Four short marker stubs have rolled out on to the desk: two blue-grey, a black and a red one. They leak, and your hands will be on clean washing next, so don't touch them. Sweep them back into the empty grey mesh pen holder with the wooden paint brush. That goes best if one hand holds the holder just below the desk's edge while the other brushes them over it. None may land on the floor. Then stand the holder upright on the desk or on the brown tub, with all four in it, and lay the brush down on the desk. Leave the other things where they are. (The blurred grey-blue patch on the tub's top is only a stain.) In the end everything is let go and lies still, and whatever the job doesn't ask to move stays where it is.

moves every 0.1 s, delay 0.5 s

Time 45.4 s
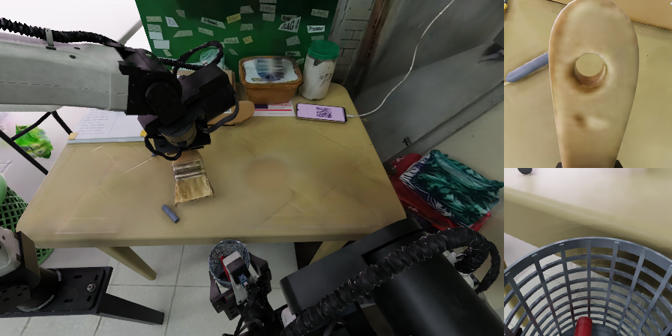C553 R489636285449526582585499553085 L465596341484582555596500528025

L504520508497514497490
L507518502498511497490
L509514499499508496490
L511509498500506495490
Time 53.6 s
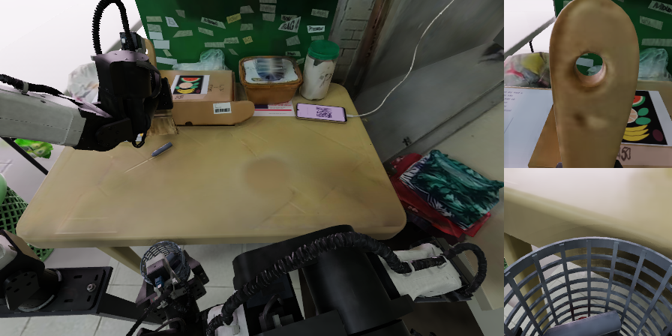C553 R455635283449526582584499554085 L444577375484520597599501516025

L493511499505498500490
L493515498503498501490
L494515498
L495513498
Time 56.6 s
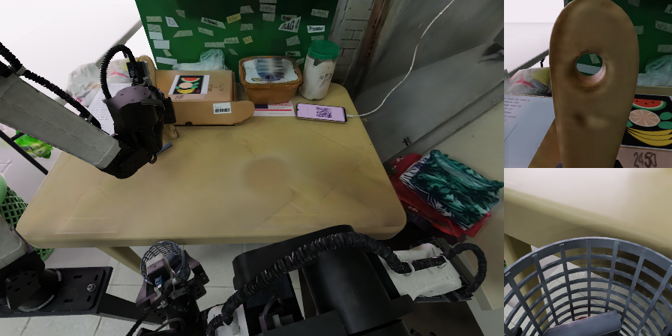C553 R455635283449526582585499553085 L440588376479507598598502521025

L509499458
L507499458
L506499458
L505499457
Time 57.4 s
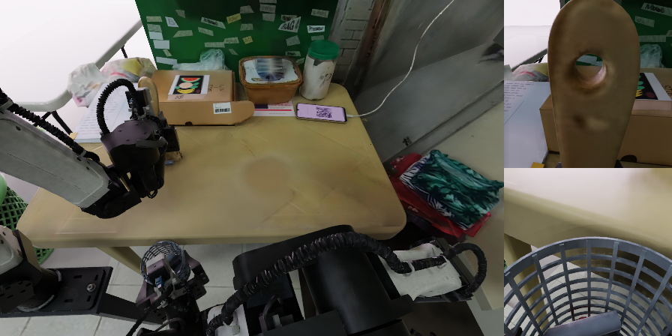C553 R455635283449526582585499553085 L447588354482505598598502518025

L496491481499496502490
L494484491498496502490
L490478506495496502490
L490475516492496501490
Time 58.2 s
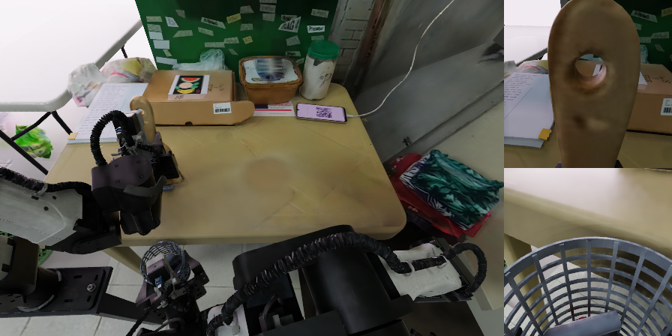C553 R455635283449526582585499553085 L451584335481504598598498519025

L476530524467496497490
L477532522467496495490
L477535518466496494490
L476534516467495492490
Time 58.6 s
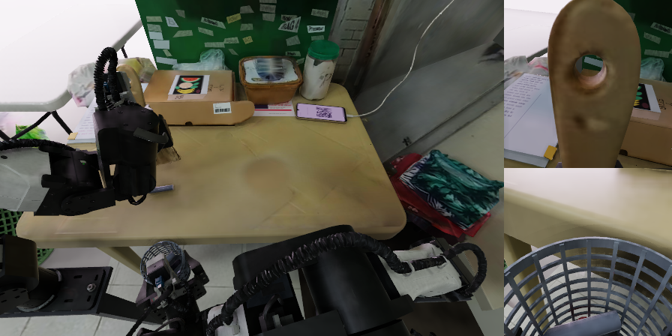C553 R455635283449526582585499553085 L446575345473513595596494528025

L476531513468495490490
L476530511469494489490
L476528508470494488490
L477526506470494487490
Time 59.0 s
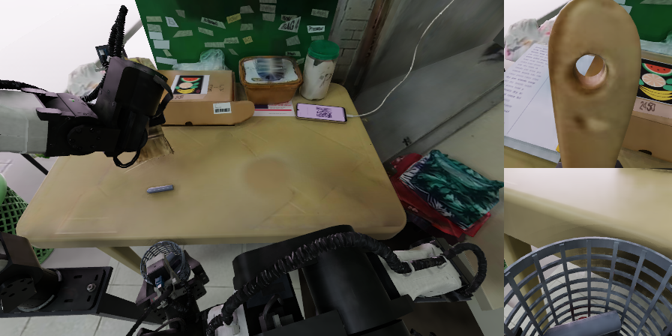C553 R455635283449526582585499553085 L438580356468537587593496536025

L481525500472494488490
L485525496475495488490
L494531487480497491490
L499534481484498494490
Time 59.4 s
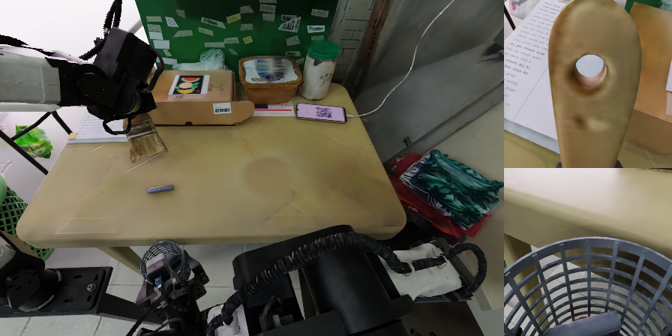C553 R455635283449526582585499553085 L429588365466561571589498545025

L502525481488499496490
L505522477491499498490
L507519476493499499490
L506515479494498499490
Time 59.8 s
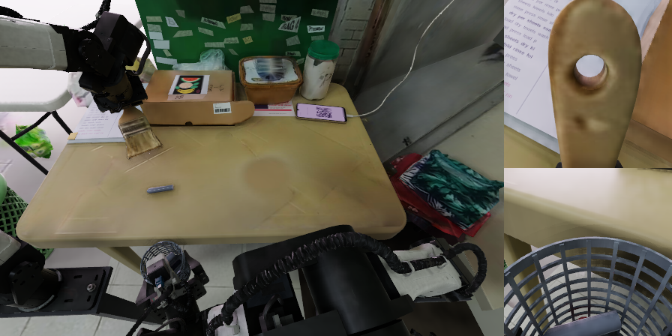C553 R455635283449526582585499553085 L422595371469578555586498551025

L508508481496499499490
L509502484498498498490
L508501483
L507499483
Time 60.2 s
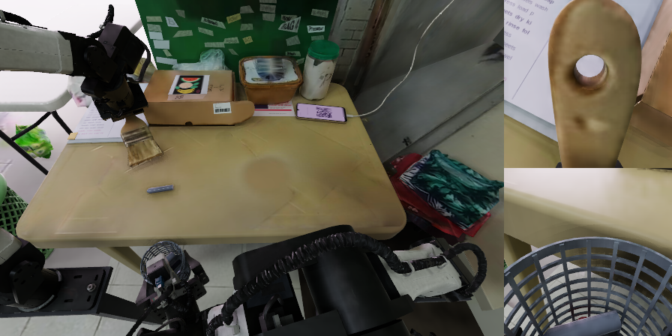C553 R455635283449526582585499553085 L422602368472583548585499552025

L505496486
L504495485
L504493485
L504493483
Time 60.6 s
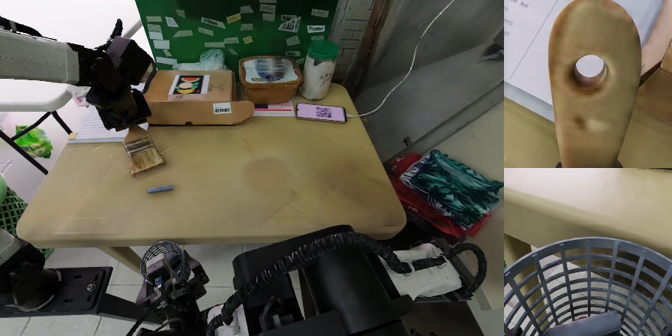C553 R455635283449526582585499553085 L424606364472585545585500552025

L502493485
L500492487
L498492489
L498492490
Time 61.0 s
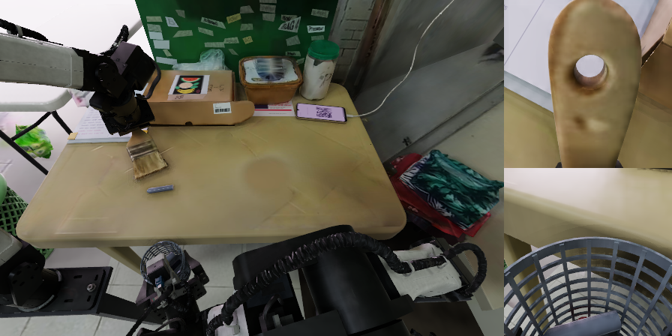C553 R455635283449526582585499553085 L425607362472585545585500552025

L498492490
L498492490
L498493490
L497495491
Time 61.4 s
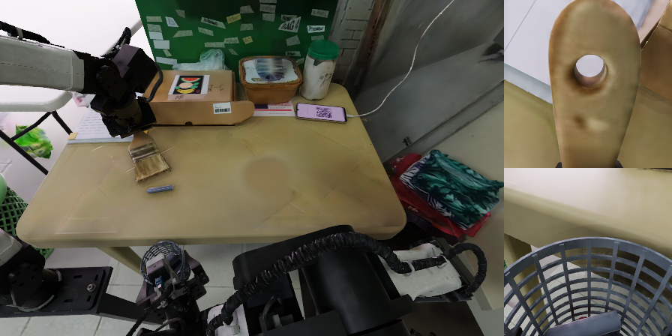C553 R455635283449526582585499553085 L427607361473585545585499552025

L496499492497500502490
L496502494497500502490
L498502497
L499501499
hold
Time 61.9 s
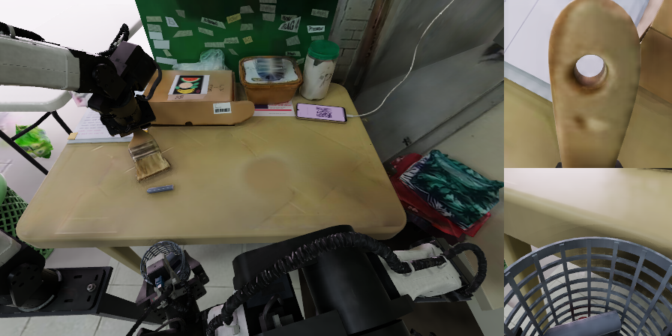C553 R455635283449526582585499553085 L427605360474585546585497553025

hold
hold
R504500497 L501501499
R507500494 L502502497
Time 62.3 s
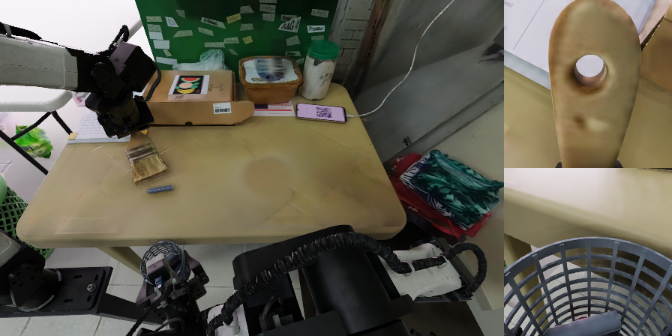C553 R455635283449526582585499553085 L426605358472585544585500553025

R517500493 L503504494
R526500493 L505505493
R529498496 L508504490
R524490499499501503490 L511502488
R512481503498501507490 L514500483
R502475505498501509490 L516499479
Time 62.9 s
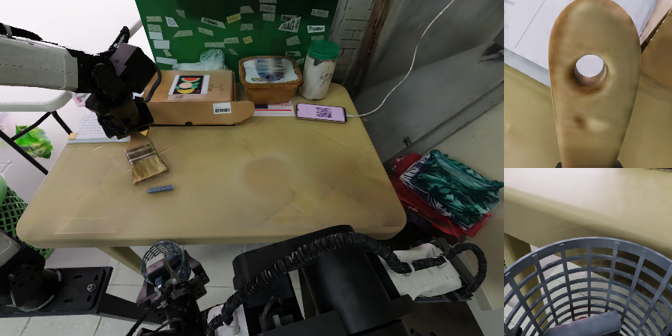C553 R456636284449527582585498553085 L426606358472586543585501553025

R496475502498501510490 L517499475
R494477500498501510490 L517499473
R494478499498500508490 L515500471500497500490
R494479499498500508490 L514501470500496500490
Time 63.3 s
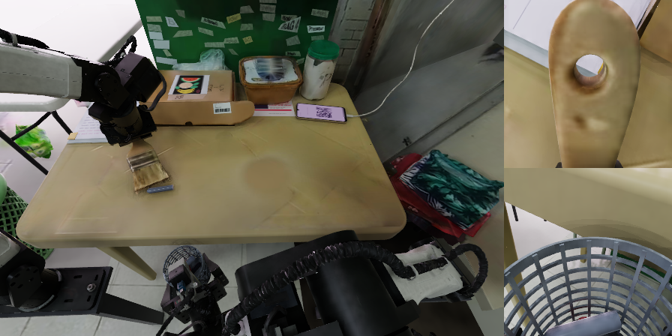C553 R466642284451529582584490554085 L429608353472586543585502552025

R494479499499500507490 L512501469500496500490
R494479499499500507490 L512501468500496500490
R494482499499500506490 L511500468499496501490
R496488500499501504490 L511500469499496501490
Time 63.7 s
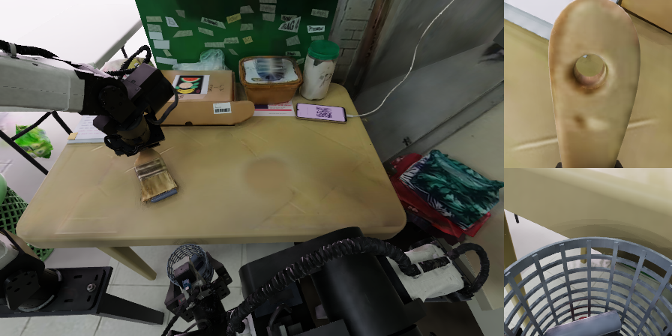C553 R467641284451529582584492553085 L436607346474585545586500550025

R499496501 L510502469499496501490
R501501501 L509501470500496501490
R502502501 L507502472500495502490
R502502501 L505504473499495502490
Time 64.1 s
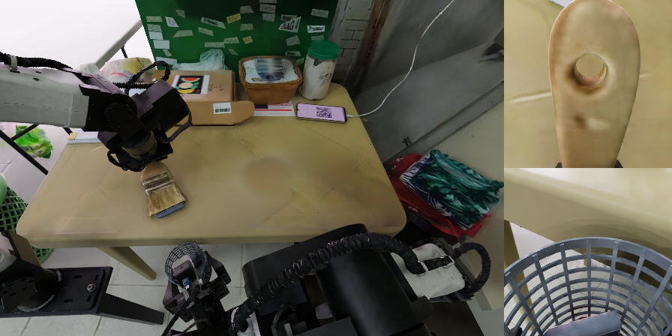C553 R466638284449528582584496554085 L443607337475585546587499550025

R501502501 L504504475499495502490
R501503501 L504504477499496503490
R501502501 L503503479498496503490
R501502501 L502501481498497504490
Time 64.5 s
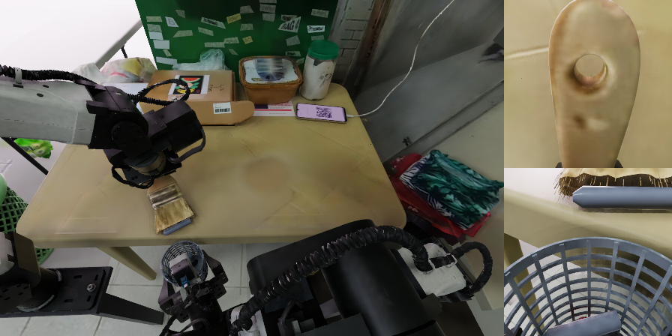C553 R465635284449526582584499554085 L449607328476585546587498550025

L500498486498497504490
L500495490498497504490
L497489499498497504490
L494486504498498504490
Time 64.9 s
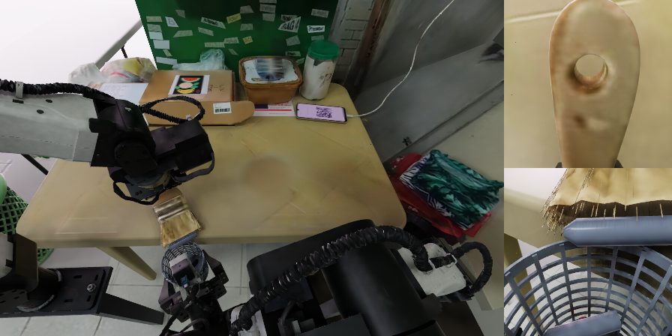C553 R466635284449527582585499553085 L453607320477585547586496551025

L491485506498498504490
L490487506498499505490
L490487506498500504490
L492486505498501504490
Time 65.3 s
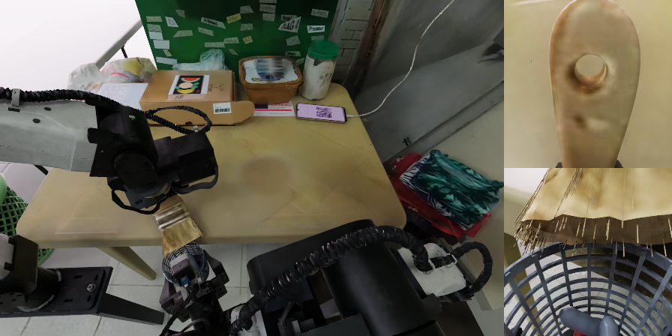C553 R466635284449527582585498553085 L454606316476585546585496552025

L493486505499501503490
L494485506499501503490
L493486506499501503490
L493485506499501503490
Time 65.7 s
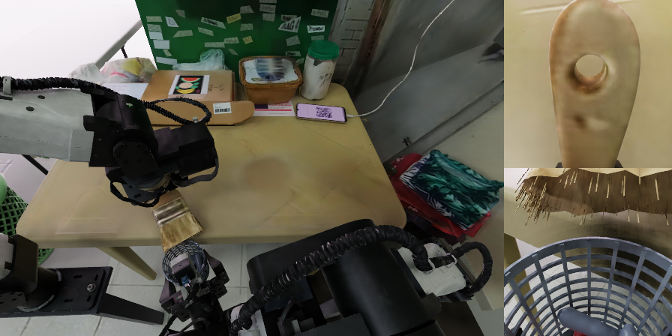C553 R466635284449527582585498553085 L454603318474585546584497554025

L493488505499501503490
L494490503499501503490
L495492502499501503490
L496493502
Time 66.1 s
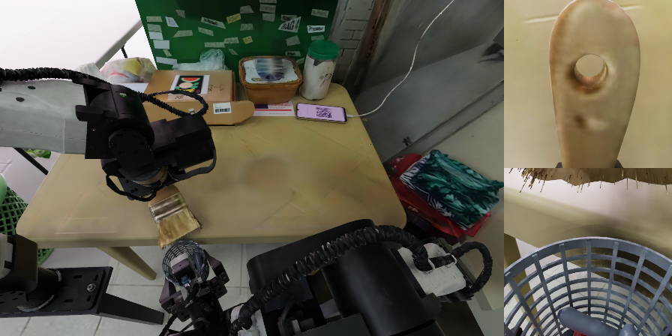C553 R466635284449527582585498553085 L453601319474585545584497554025

L496493502
L497493503
L497495502
L497497501
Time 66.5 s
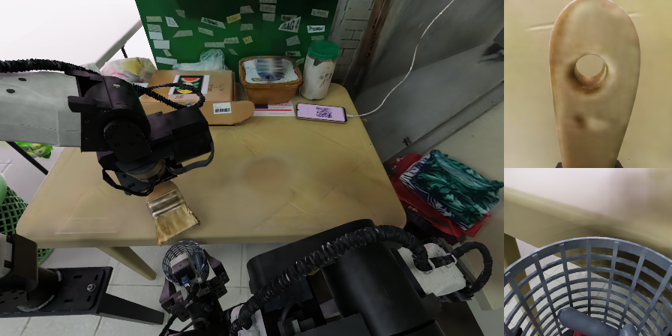C553 R466635284449527582585498553085 L452599320474585545584498553025

L498499500
hold
hold
hold
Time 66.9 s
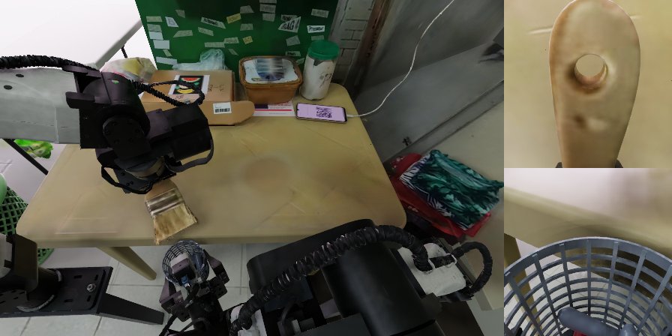C553 R466635284449527582585498553085 L452598320473585545585499553025

hold
hold
R500497497 L503503510498497498490
R501494494 L506506520496495497490
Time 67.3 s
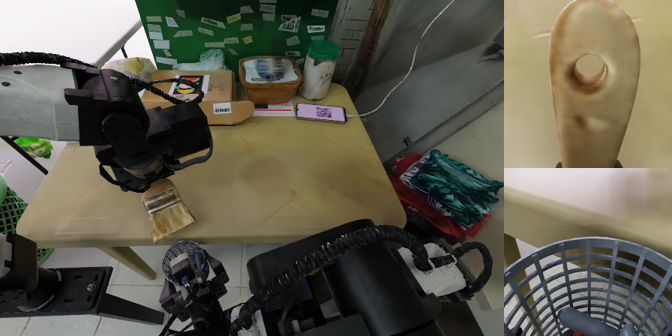C553 R466635284449527582585498553085 L451598320472585545585500553025

R501484491 L511511532493492495490
R502475490 L517520535489492494490
R500469490 L519524530489494494490
R499457489 L522525529489494491490
R501453489 L525525531489493490490
R502455491 L525524531490493489490
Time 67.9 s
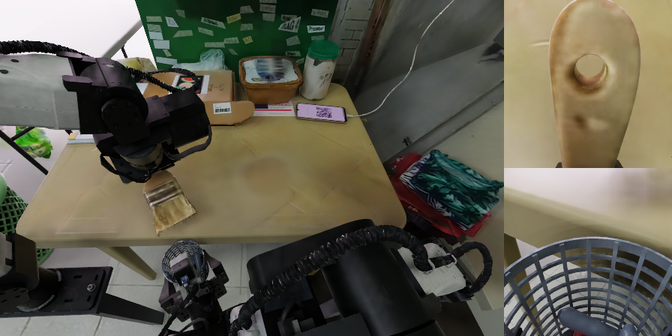C553 R466636284450527582585498553085 L450596325472585544582498557025

R503453494 L525526532490492489490
R503454497 L525528530489492489490
R503460498 L524526526489493489490
R502462509 L522530524488492489490
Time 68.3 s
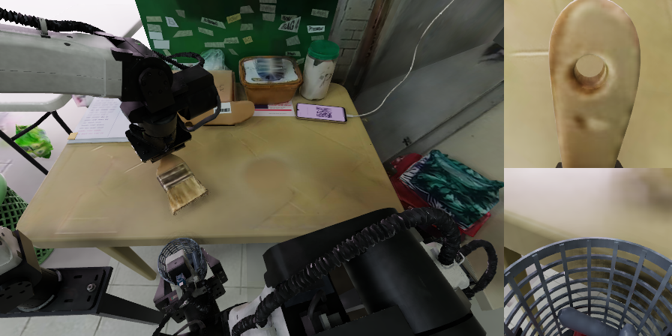C553 R466628283450527582585499552085 L453599336470589534576501565025

R502464519 L520534520486491489490
R502474517501499497490 L517530512488493492490
R502485527501498496490 L514534504488495493490
R502496532500496496490 L511536496489496493490
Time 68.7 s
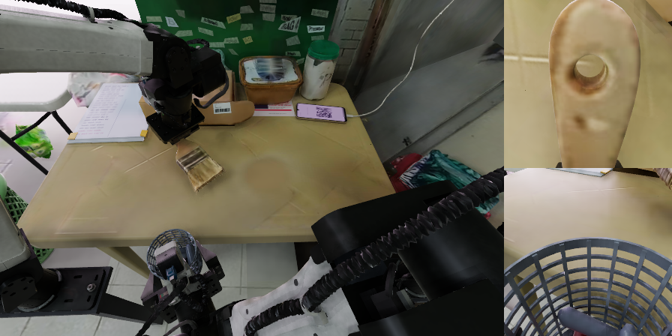C553 R465614282450527582585500552085 L458603349476593527569497572025

R502502529500495496490 L511534495490497493490
R498500532499495498490 L510534496492497494490
R494495530499494501490 L510534497493498494490
R493494525498493502490 L511533497495498494490
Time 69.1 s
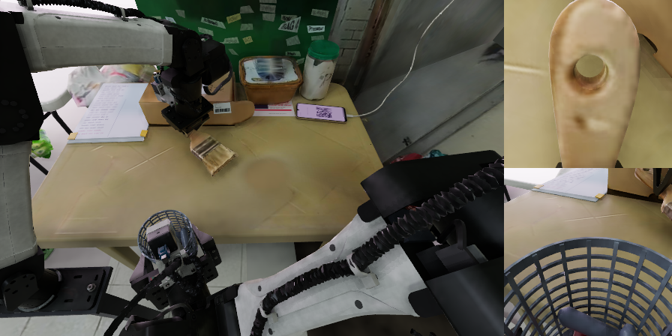C553 R465603287451525584587502550085 L462608359482596519564497577025

R494497527499493502490 L510532497495498495490
R493500526499493502490 L509532496495499495490
R493505521499493503490 L508529496495499496490
R493511517499493502490 L508528496495499496490
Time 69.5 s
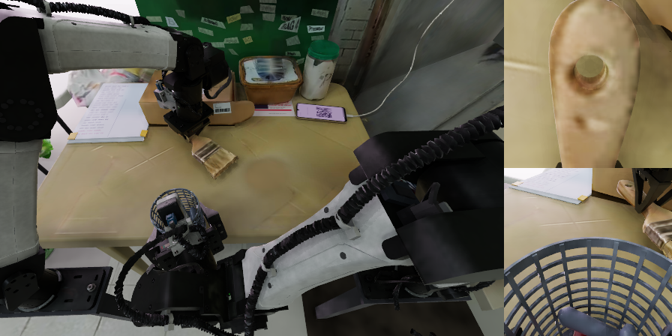C553 R466604300454527585588496548085 L462612358484598513563500578025

R494518507499492501490 L508526496496499496490
R494524501499492499490 L508525496496499497490
R496526496499493498490 L507525495496499497490
R497522495499493498490 L507524495495499497490
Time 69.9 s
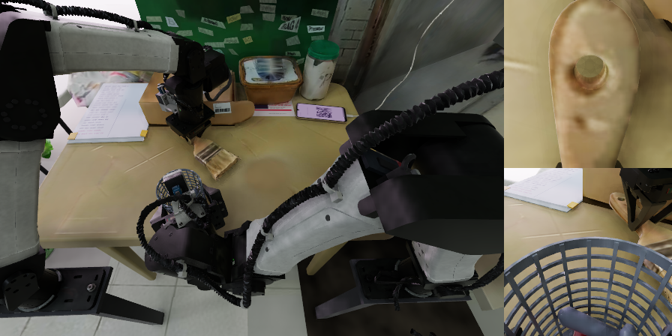C553 R466604311455526585588497548085 L463615358485598513562499578025

R498517495499494499490 L506521495496499497532
R499514495499495499490 L505514497497499498532
R499514495499495498490 L504504499499499498527
R499514495499495498490 L502500501
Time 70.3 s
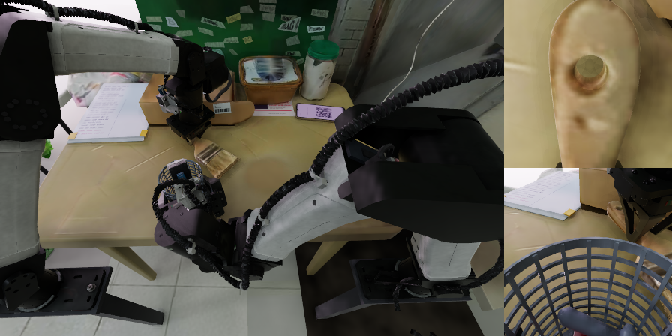C553 R465605316453525585587500549085 L463616359486598513562499578025

R499514495499495498490
R499514495499495498490
R500513496499496498490
R500508497499497498490
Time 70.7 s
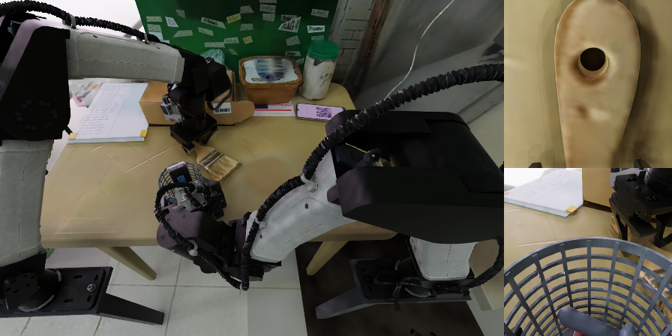C553 R465607316452525584587500550085 L465621357488599509562501578055

R499502498
R499501499 L500492501
L500485501
R501501499500500499514 L500474500
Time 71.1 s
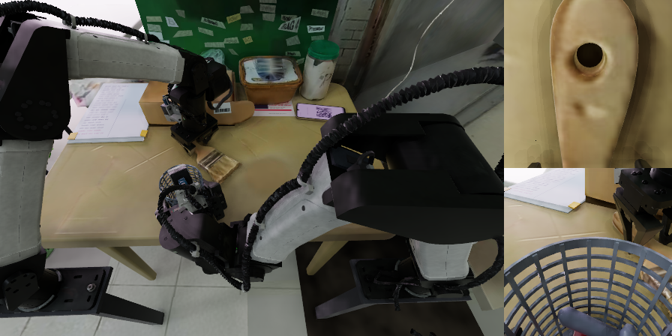C553 R465609315451526583586499551085 L465621357489599508562500579056

R501501500500500499511 L497465497
R501501500500500499510 L495459494
L493455492498500502500
R503499496 L492458490498500502500
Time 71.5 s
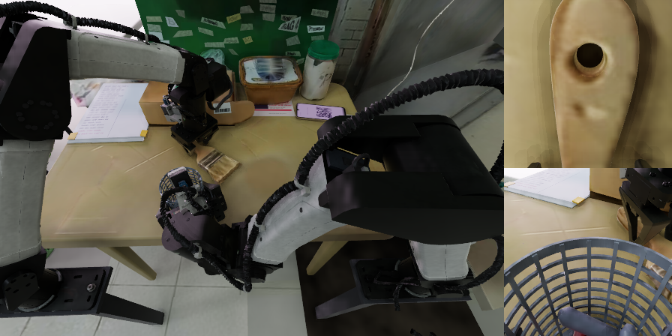C553 R464610315449526582585499553085 L465621358489599509562500579056

R505498493 L492462489498500502500
R509495488 L492470489498500502500
R512490484 L492476490
R514483477 L493481491
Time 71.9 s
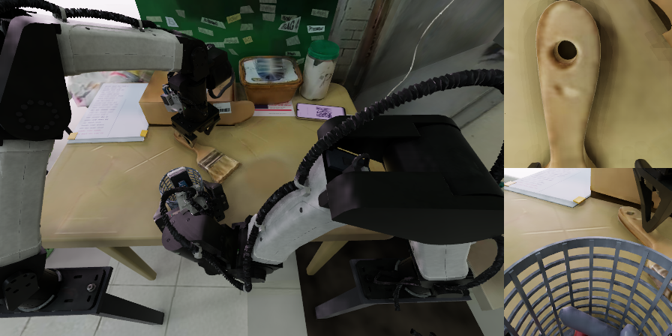C553 R464610315449527582585499553094 L467614360491599511561497579056

R515475474500502504500 L494482492
R512474482500503505500 L495482494
R513476486500504505500 L495482494
R514480488501505503500 L496483496
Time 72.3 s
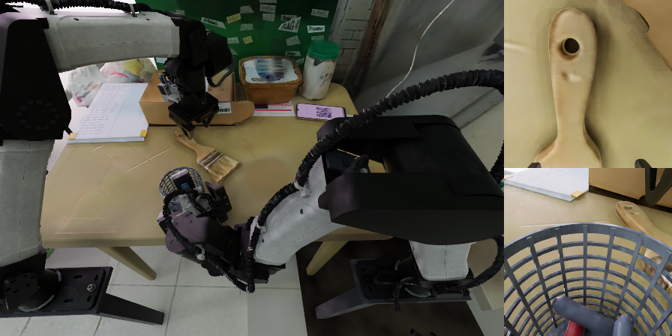C553 R466612314449528581584497554094 L467607360490599509561499579056

R516481487501505502500 L497485497
R514480486501504503500 L499488499
R512482491500505503500 L499494500
R511484494500505503500
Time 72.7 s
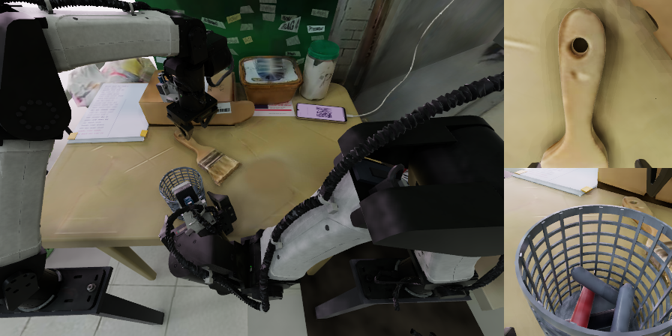C553 R469610306447529580582497556094 L466607358488599508561501579056

R510485495501505503500 L500502501
R510483493501504503500 L500503501
R510482492501504503500 L500503501
R511482492501504503500 L500503501
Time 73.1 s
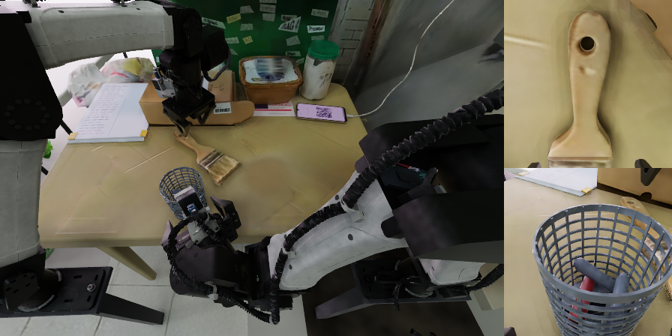C553 R471607302447528580583497556094 L465603357489599508561500579056

R510483495501504503500 L500503501
R509486498501504503500 L500503501
R508487500501504503500 L500502501
R506487500501504503500 L500502501
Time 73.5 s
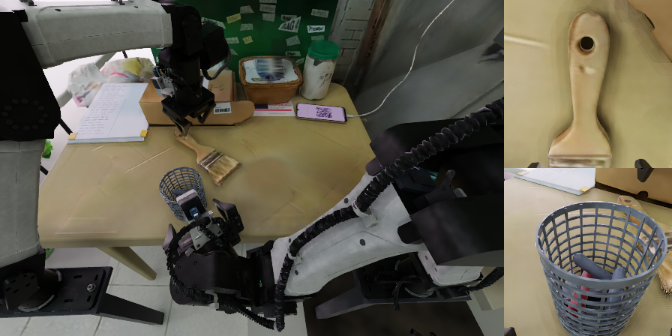C553 R473607300448529580583496556094 L465602357489599509561500579056

R506486500501503503500 L500502501
R505486499501503503500 L500502501
R504488499501503503500 L500502501
R503493499 L500502501
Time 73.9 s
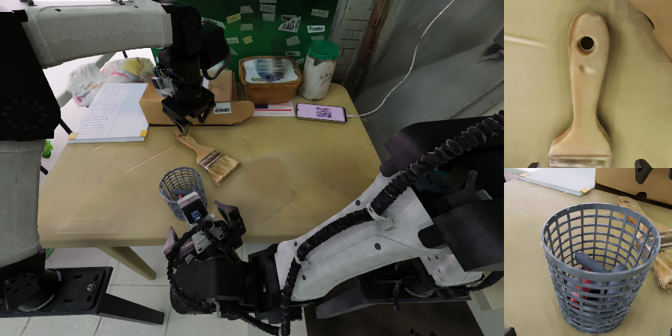C553 R474606299448529580583497555094 L465602357489599509561500579056

R502498500 L500502501
L500502501
L500502500
L500502500
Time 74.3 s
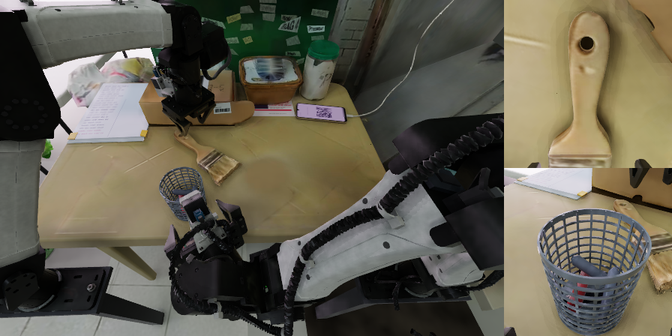C553 R475604299448527581584498554094 L465602357489599509561500579056

L500502500
L500502500
L500502500
L500502500
